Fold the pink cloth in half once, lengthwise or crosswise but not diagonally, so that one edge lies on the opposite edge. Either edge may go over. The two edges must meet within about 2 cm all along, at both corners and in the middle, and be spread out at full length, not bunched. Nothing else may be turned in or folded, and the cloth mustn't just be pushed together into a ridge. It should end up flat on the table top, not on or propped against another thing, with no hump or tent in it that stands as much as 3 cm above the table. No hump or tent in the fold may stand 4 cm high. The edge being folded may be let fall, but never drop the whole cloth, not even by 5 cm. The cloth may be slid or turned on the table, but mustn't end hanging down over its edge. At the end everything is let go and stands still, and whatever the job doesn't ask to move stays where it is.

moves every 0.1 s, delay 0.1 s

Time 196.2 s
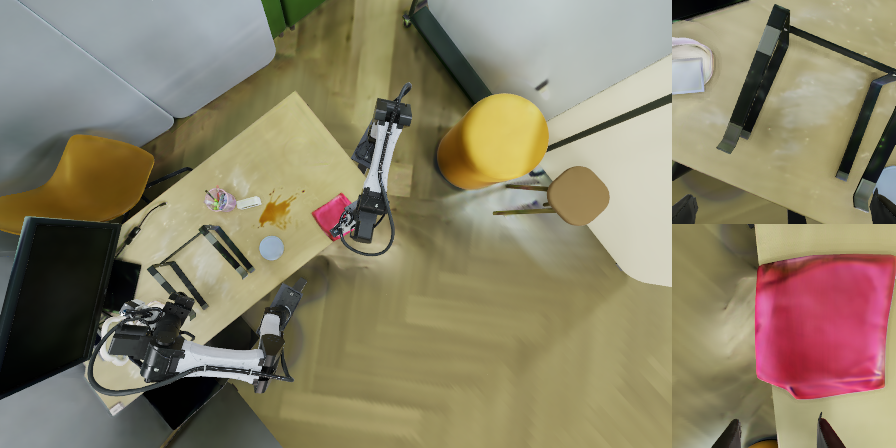C587 R516756264478597486445500584039 L381708198460589521548501588092

R493531485
R492538485
R492541486
R493538489
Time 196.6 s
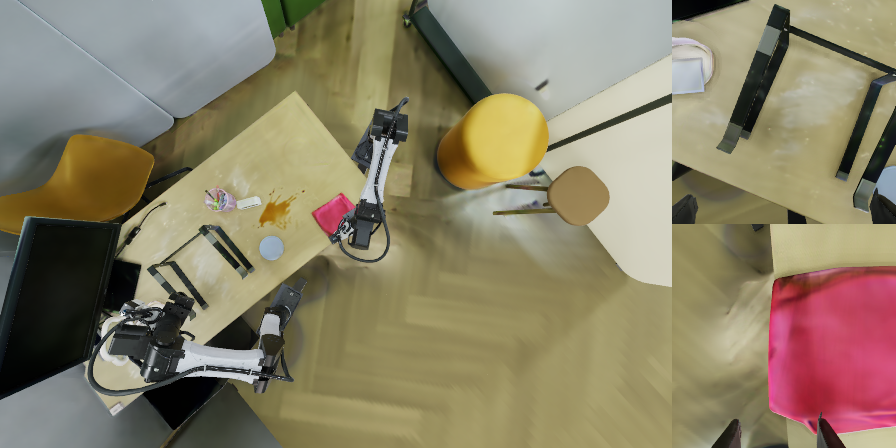C587 R515767258478596485444500583039 L381708198460589521548501588092

R493535491
R493530495
R494527498
R494522501502500499500
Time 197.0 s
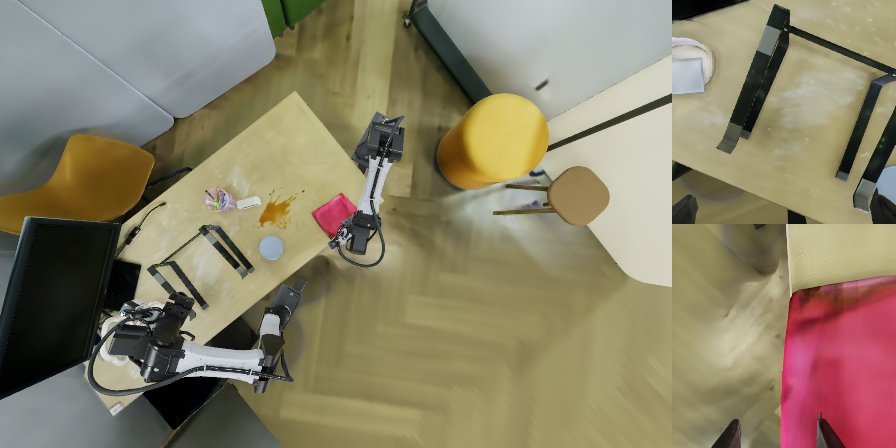C587 R514779254478596485444500583039 L381708198460589521548501588092

R495518502
R495512502
R495508502
R495505502500502500495
